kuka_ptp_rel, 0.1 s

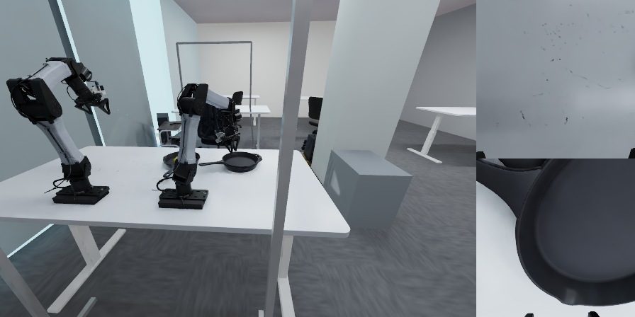R joints -27 106 87 -69 10 -84, 301 -415 123, -5 -16 -99, 84 -54 5, 36. L joints 14 76 98 -83 7 12, 275 279 328, 49 0 -87, 0 -100 0, 94. Camera -650 -505 487, 92 6 -40, 7 -100 0

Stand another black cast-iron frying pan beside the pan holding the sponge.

R: PTP_REL {A1 -0.23, A2 0.17, A3 0.49, A4 0.33, A5 0.81, A6 -0.33}
L: GRIP(94.6)
